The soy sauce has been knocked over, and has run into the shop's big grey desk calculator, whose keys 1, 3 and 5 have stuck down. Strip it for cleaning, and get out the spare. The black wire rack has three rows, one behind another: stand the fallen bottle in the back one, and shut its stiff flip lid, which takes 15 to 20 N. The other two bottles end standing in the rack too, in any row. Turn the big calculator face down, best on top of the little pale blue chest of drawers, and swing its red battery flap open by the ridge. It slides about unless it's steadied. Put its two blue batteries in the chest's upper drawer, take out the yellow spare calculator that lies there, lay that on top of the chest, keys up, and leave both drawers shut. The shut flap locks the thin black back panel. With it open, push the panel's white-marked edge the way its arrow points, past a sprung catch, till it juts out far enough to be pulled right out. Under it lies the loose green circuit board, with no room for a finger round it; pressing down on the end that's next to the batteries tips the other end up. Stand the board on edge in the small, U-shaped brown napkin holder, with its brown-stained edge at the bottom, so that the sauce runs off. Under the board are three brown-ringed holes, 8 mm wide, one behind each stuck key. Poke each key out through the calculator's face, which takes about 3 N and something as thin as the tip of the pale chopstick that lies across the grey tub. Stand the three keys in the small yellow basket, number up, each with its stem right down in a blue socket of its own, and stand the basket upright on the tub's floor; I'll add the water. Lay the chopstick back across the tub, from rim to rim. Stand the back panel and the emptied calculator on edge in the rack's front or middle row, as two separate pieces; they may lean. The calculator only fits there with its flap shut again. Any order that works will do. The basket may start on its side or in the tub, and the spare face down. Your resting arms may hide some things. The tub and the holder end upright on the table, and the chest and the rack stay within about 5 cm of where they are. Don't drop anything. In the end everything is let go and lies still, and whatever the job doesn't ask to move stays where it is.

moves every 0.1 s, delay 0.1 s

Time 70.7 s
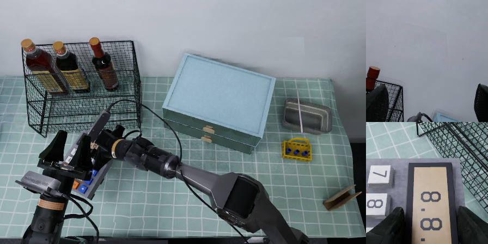C565 R437693320431565533543500590040 L442643308521478595590466472066

R530469510509502504490
R529469512510502504490
R520482509507501502490
R521483507507501502490
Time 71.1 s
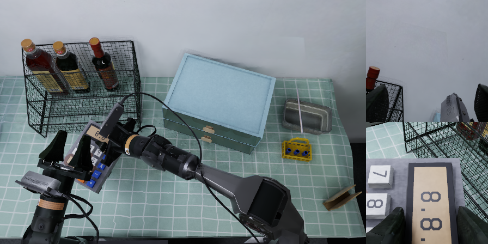C565 R446681322428557539545496589040 L442643308521478595590466472066

R525482505508501503490
R530478505510502504490
R534475509511503505490
R536474511511503506490
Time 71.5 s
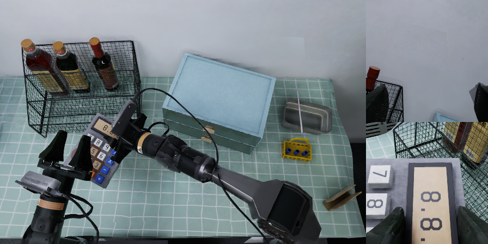C565 R454673323426550545547490588040 L442643308521478595590466472066

R536477512510504506490
R536483518510505506490 L507504503498504497500
R535489524508506507490 L514508505496508495500
R534492528508507507490 L520511506494511493500
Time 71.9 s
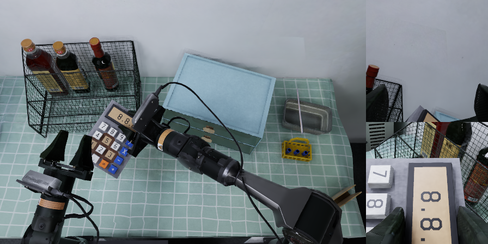C565 R466664327424538554552484584040 L443644309522479595589465472066

R523497520505505505490 L515506503497508495500
R522499521504504505490 L517507502497508495500
R525499524504505506490 L519509502496509495500
R530499529505506507490 L522512503495510494500
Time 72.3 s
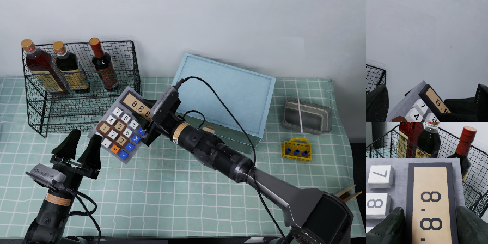C565 R474661335426529561559483579040 L449647310530483594583457465066

R522501521504504505490 L515509502496507495500
R524501518503503506490 L516510502496507494500
R528501518504502508490 L518512501495508494500
R535501520504503509490 L522514501493510493500
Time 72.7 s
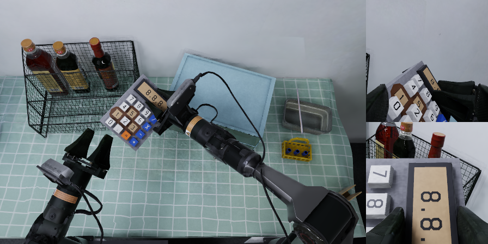C565 R483660343428520566564483575040 L455650311538487591578451460066

R525502515503502507490 L515510500495507495500
R527503509502500508490 L517511499495508495500
R532504506501498509490 L521513497494509495500
R539505505501497511490 L526517497493510495500
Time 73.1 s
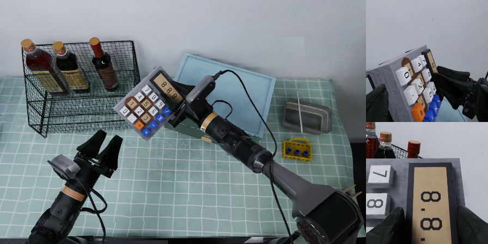C565 R493659348429510569568486572040 L461654312545491589571443458066

R527505504501497508490 L518512497495507496500
R527507496499495509490 L517513496494507495500
R529509491497494510490 L519514495494507495500
R531512488495493511490 L522516494493508495500
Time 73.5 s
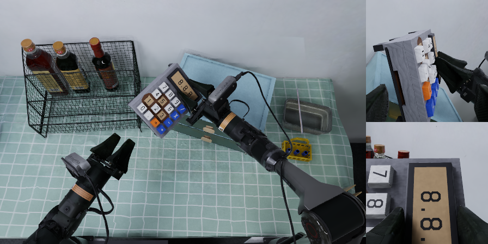C565 R504659349426501567567492574040 L468658311554495584564437456066

R525511491495494509490 L517513496494506496500
R513508494496496506490 L514509500496504497500
R505507496497497503490 L514507503497503497500
R501508498497499501490 L513504505498503497500
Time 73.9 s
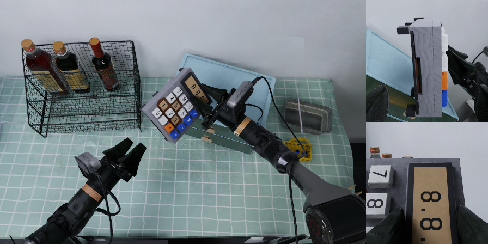C565 R512660347423496563563499578040 L474663311559500581559432456066

R501509499497500500490 L511501505499502497500
R502509500497500500490 L510497504500502497500
R501509501497500500490 L509496503501502497500
R501508501 L509496504501502498500
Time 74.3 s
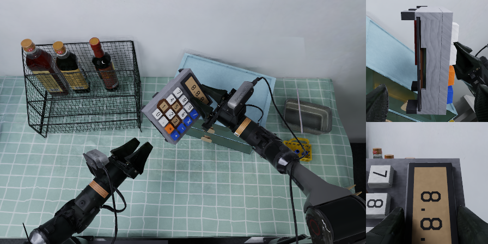C565 R512660346422495562563499578040 L478666312561503579558430458066

R501507501 L509496504501502498500
R500506501 L509496503501502498500
R500504501 L506495501501502498500
R500502501 L504494500
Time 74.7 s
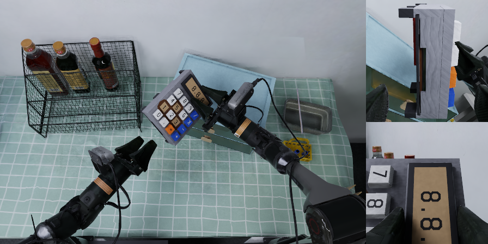C565 R512661346422496563563500578040 L480668314562505579557429459066

L502493499502501498500
L501494500
L501495500
L501495499
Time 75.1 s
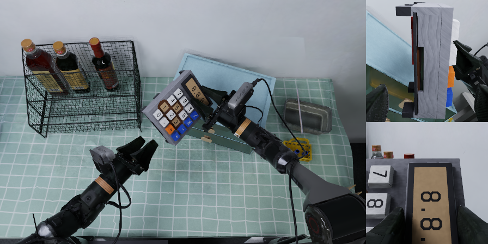C565 R512662346422497563563501578040 L481667314562504578557428459066

L501495499
L501496500
L501497500
hold
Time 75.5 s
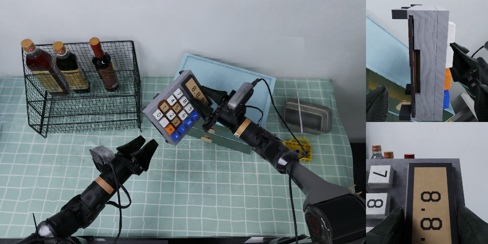C565 R512662346422497563563501578040 L481666314563503578556429458066

hold
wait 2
L507501508
L514502515500499499500
L512501513
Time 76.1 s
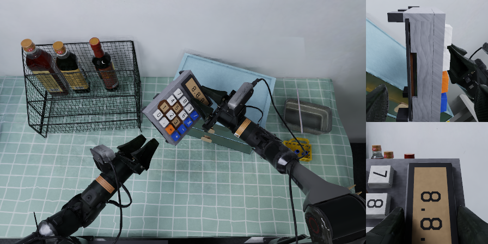C565 R512662346422497563563501578040 L482666315563502578555429457066

L511501514
L509501514
L509500514
L506500510
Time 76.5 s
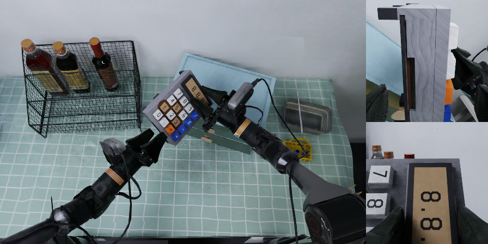C565 R512662346422497563563501578040 L487667320563502578555428457066

L504500508
L504501508
L504501508
L504500508
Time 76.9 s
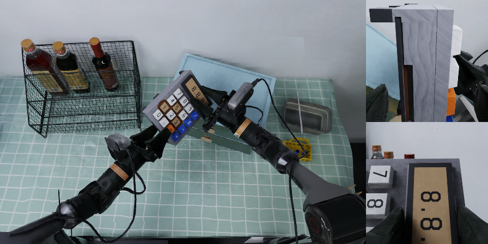C565 R512662346422497563563501578040 L489667323563502578555428457066

L504500508
L504500509
L502501506
L500501504
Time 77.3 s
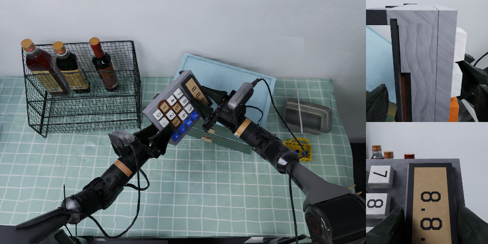C565 R512662346422497563563501578040 L491667325563502578555428457066

L498501502
L498501502
L498500502
L498500502
L498501501
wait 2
L499501500500499500460
L499501500500499500460
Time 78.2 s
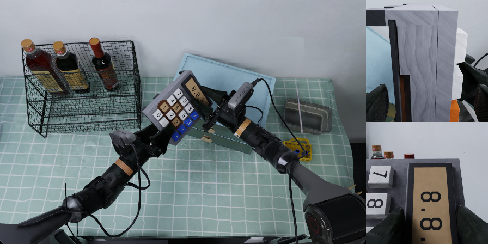C565 R512662346422497563563501578040 L491667325563502578555428457059

L499501501500499500460
L500500500501500500460
L500500500500500500460
L499500500500500501460
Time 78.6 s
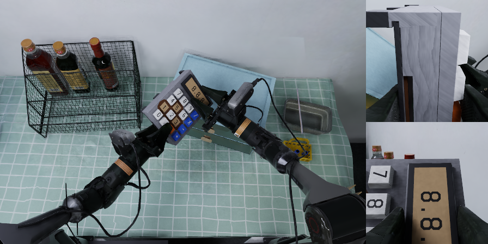C565 R512662346422497563563501578040 L491667326562502578555428458043

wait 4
R500500500500500500514
R500500500500500500514
R500500500500500500511
R501505501 L501493500502500498490
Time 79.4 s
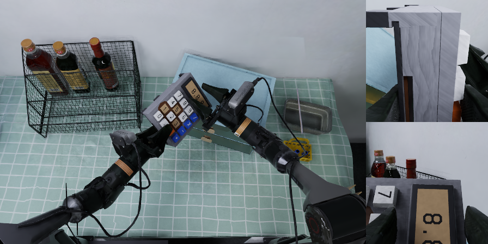C565 R512660346422494562562501579052 L491670325562507578558429460043

R513505493 L501486501505500496490
R525502484499501497500 L501486501505500496490
R533499477499501497500 L501487501504500496490
R522502481 L501492500502500497490
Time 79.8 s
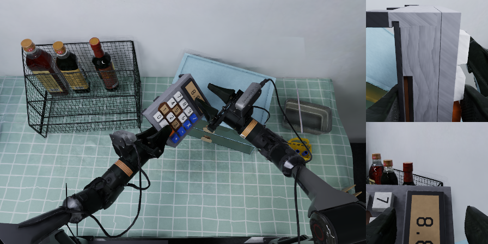C565 R517657344423493563563501577052 L491669325562505578557429459043

R522502496499505494500 L503495503506499504490
R528502510500511491500 L504498505509499510490
R526504513500512491500 L504499505509499510490
R526505521501515489500 L505500505510499512490
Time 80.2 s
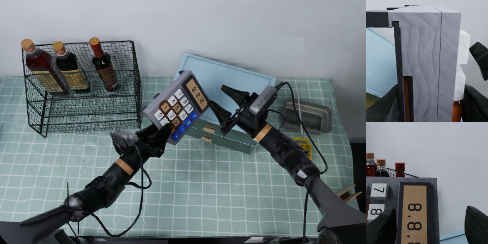C565 R525655342427495568568498573052 L491668326561503579561435455043

R526503528502517487500 L505501506511498514490
R521502524502514490500 L504500504509498511490
R524502527501515489500 L505500505510498512490
R527502530500517488500 L506500505511499514490
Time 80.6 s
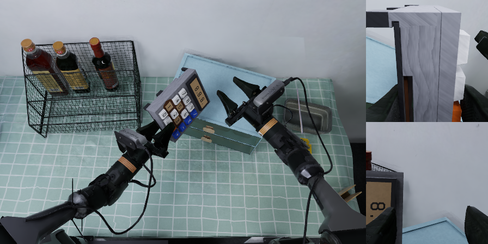C565 R532654349437500578577488563052 L492668328560503580570450449043

R522504524500514490500 L505500504508499511490
R525507525498515489500 L505500504509499512490
R529509527496517488500 L506501505511499514490
R534510529494520485500 L507502506513498517490
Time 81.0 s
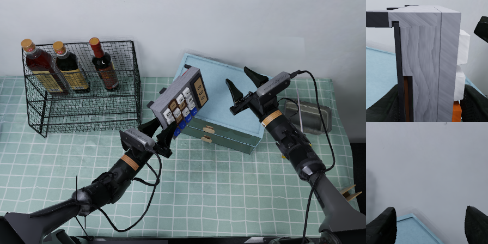C565 R539652357450503587584479549052 L494669330559503581577466446043

R536511528492520484500 L507502506514498519490
R535514524489519484500 L507502506514498519490
R534515520487518485500 L507501506514498519490
R531518515483516485500 L507502506513498518490
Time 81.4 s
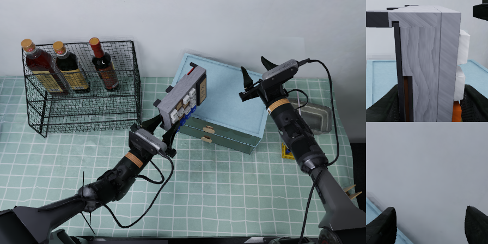C565 R550652365472514595589468531052 L495670332557503582582492443043

R528521510481514485500 L508502506513498518490
R522524503478510486500 L508502505514498519490
R517525498477507486500 L507502505514498519490
R508526491475502488500 L507502505514499519490
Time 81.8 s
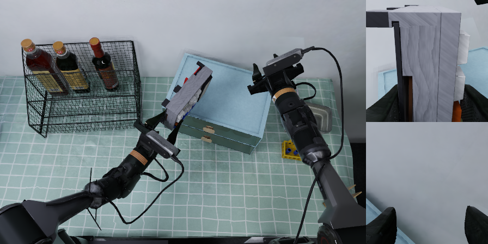C565 R559654369490534594588459524052 L498671334555503584582519446043

R502526486474498490500 L507502506513499518490
R494525481473494491500 L508502505513498518490
R488523477474491492500 L508502505513498519490
R482521473475487493500 L507502505513498519490
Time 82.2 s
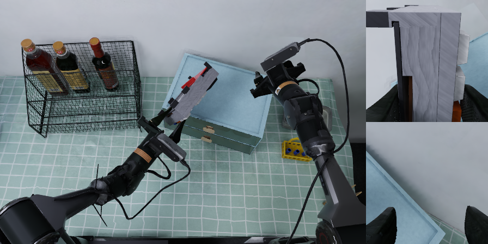C565 R560658365494557582584459535052 L500673336554502584575545451043

R479518471476485495500 L507502505513498519490
R476515469478482496500 L508502505513499519490
R474512467479481497500 L508503504513499519490
R473509466481479498500 L508503504513499519490
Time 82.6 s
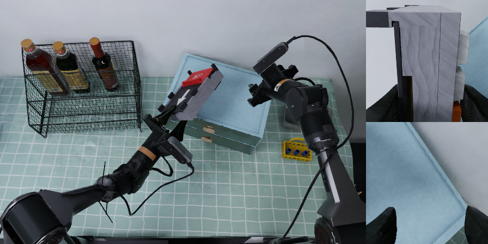C565 R554660356485574566575465556052 L502674338552502585562568461043

R472507465482478498500 L508503504513498519490
R481507475487484499500 L508503504513498519490
R490509485492491499500 L507503504513498519490
R496509494495496498500 L507503504512499519490
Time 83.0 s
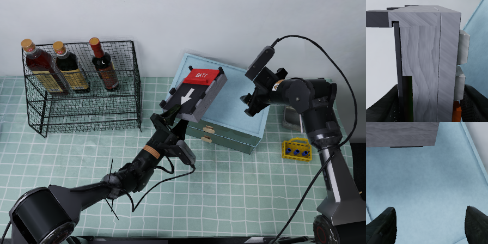C565 R547659347474582551563474573052 L504676340551501586545585473043

R498509497496497498500 L508503504512499518490
R499509497496498498500 L508503503512499519490
R500509497496498498500 L508504503512499519490
R500507498497498499500 L508506503512499519490
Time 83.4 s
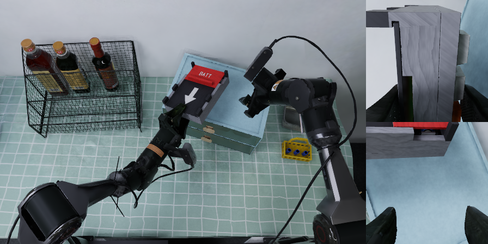C565 R546660347473583549562476575052 L506678342550500587524596486043

R500504499 L508507503512499519490
R488505508 L507513502509499515490
R476508518499500500500 L506518501507499510490
R474508520 L504518500504500506490
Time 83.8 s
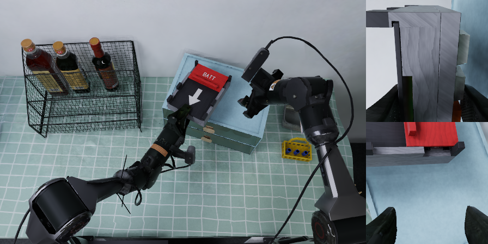C565 R544662347473584546560477577052 L508682343549500587503600498043

R474509524499501499500 L503518499502500502490
R476507525 L502517498
R478506524500502500500 L501516497
R486504516 L501512497
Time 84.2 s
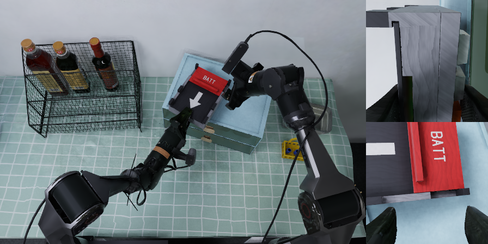C565 R534666355473585544559479578052 L508688344549499587499600501043

R489503513 L500507496
R490502511500501499500 L501505495
R490502511 L501504495
R491503509 L501504495
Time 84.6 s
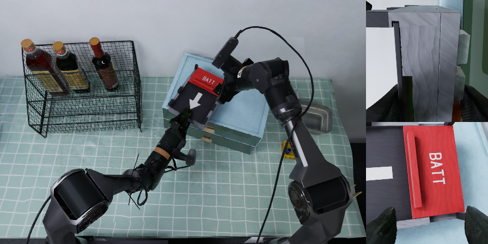C565 R529667359473586544559479578052 L508689345548498588500600502043

R493503508 L501504495
R495502507499501499500 L501504496
R496501507 L501504497
R497501506 L500503498
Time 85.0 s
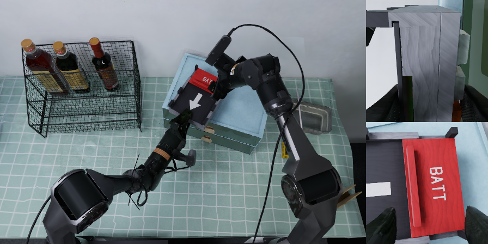C565 R526669362473586543558479578052 L508689344548498587501600502043

R496501506 L500503498
R498501504 L500503498
R500500502 L500503499
R502499501 L500503500
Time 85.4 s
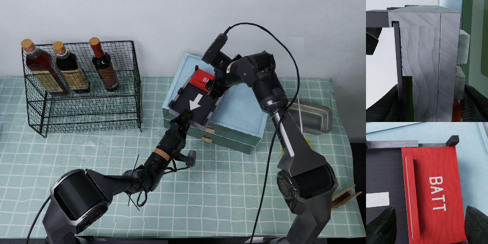C565 R524669363473587542558480579052 L508689344549498587501600502043

R503499502 L500503500
R503499502 L500503500
R502499501 L500502500
L500502500
L500502500
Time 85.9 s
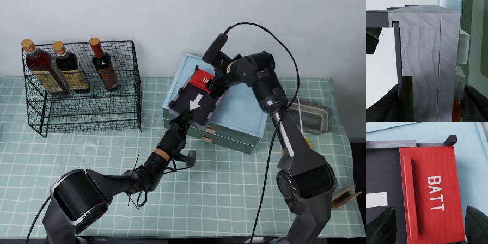C565 R524669363474587543559479578052 L508689344549498587501600502043

L500502500
L500502500
L500502500
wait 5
R498509502
R496518505
R494526507
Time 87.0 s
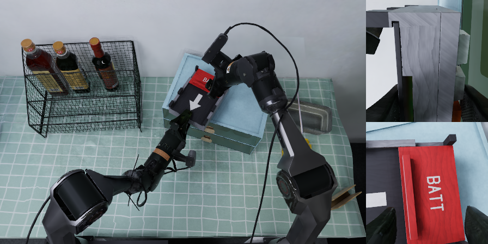C565 R524670363474587543559479578052 L508689344549498587501600502043

R492529508500501501500
R494522506
R497513504
R501505506
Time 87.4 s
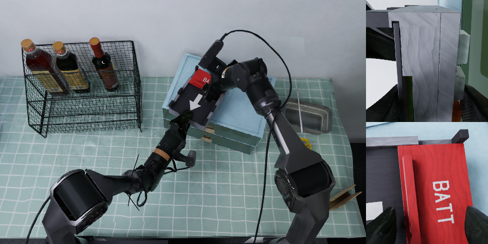C565 R522678365474587543560480578052 L508689344549498587501600502043

R503503508
R504502511
R507501512
R507501509
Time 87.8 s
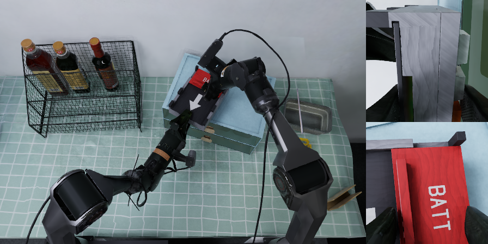C565 R522678367474586543560480577052 L508689344549498587501600502043

R505501505
R505499505501500500500
R505498505502501501500
R506496505503501502500
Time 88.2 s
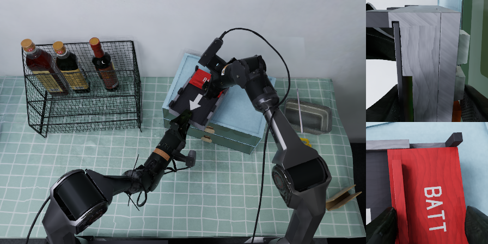C565 R523678368474587542559480578052 L508689344549498587501600502043

R506494506504501502500
R506491506504502503500
R507489507505502503500
R508486508505502503500
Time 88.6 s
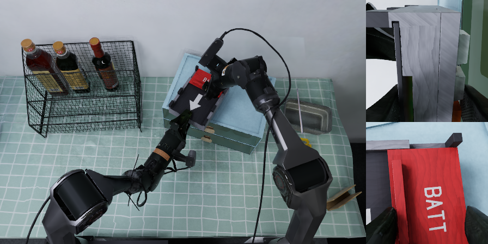C565 R523678368473586543559480578052 L508689344549498587501600502043

R508484509506502504500
R508482510506502504500
R509480512507502504500
R509482511507502503500
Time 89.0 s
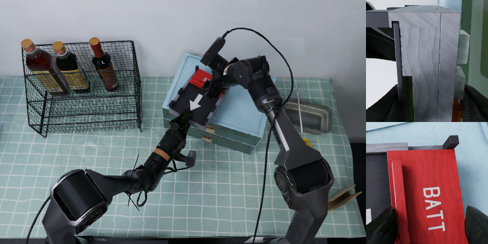C565 R523677368471585543560481577053 L508689344549498587501600502043

R509484511507502502500
R504486504504501500500
R499489497502501499500
R495492491500500497500
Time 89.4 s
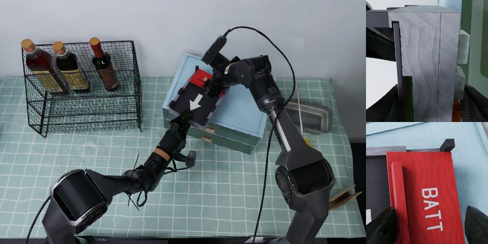C565 R523676368471585544561481577053 L508689344549498587501600502043

R492496485497500496500
R493507488497499497500
R497517494
R500516498
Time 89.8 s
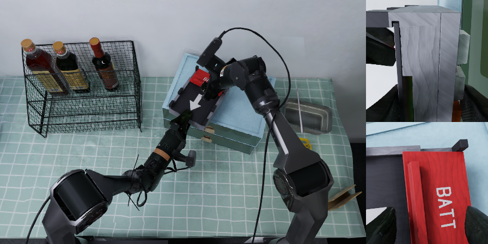C565 R521676365474587542560480578053 L508689344549498587501600502043

R501509501
hold
R501498501
R506495509505501503500
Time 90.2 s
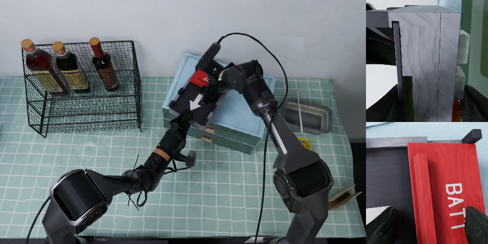C565 R521680364474587542560481578053 L508689344549498587501600502043

R511492516509502506500
R515485521510502507500
R514479521510502508500
R515475523509503507500
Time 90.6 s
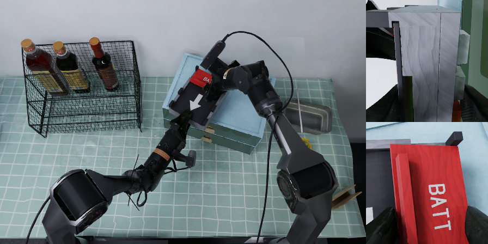C565 R523679367470584546561480577053 L508689344549498587501600501043

R519471529511504507500
R523471536511505505500
R527476541509505503500
R531486545507505501500
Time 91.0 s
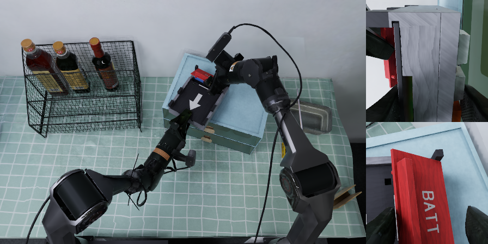C565 R524671371464579550562480576053 L508689344549498587501600501043

R532500544503504500500
R526516534
R521521526
R513517516
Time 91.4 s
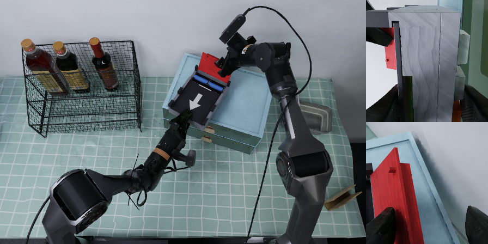C565 R533669385466575556565476572053 L508689344549498587501600501043

R508513508
R505508503
R504505501
R499490493
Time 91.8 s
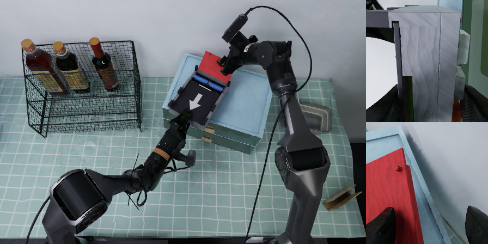C565 R534671387466576556565476572053 L508689344549498587501600501043

R495475485500500501500
R489471474498499501500
R484470466497497502500
R484476470497497502500
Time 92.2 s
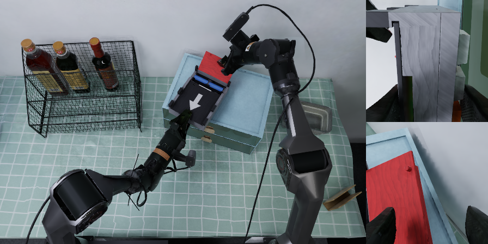C565 R534666383466577554565478573053 L508689344549498587501600501043

R483490467494495502500
R482503465491494502500
R481509464490493503500
R484506472492495503500
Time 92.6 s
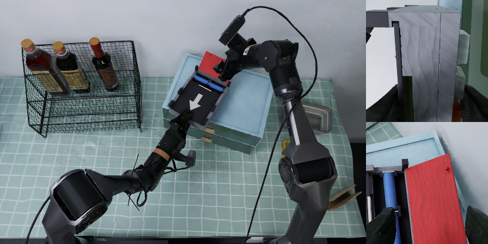C565 R529663373463579548562483577053 L508689344549498587501600501043

R488509480495496502500
R491512486497497502500
R493514490498497501500
R493511494
